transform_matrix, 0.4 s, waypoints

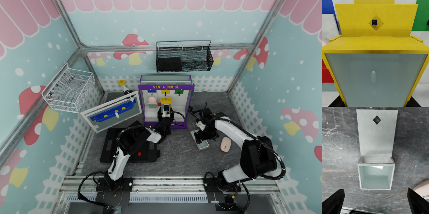R 242 -235 78, -1 1 -100, 31 -95 -1, 92. L 450 8 136, 100 -1 -2, -1 -100 -2, 66. Camera -126 37 881, 62 1 -78, 0 -100 -1
right matrix: 0.952 0.306 -0.005 0.242 0.306 -0.952 0.006 -0.235 -0.003 -0.007 -1.000 0.078; gripper: 0.092
left matrix: 0.023 -0.005 1.000 0.450 -0.016 -1.000 -0.005 0.008 1.000 -0.016 -0.023 0.136; gripper: 0.066

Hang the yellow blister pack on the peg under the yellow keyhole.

left matrix: 0.021 -0.006 1.000 0.449 -0.013 -1.000 -0.006 0.008 1.000 -0.013 -0.021 0.139; gripper: 0.050
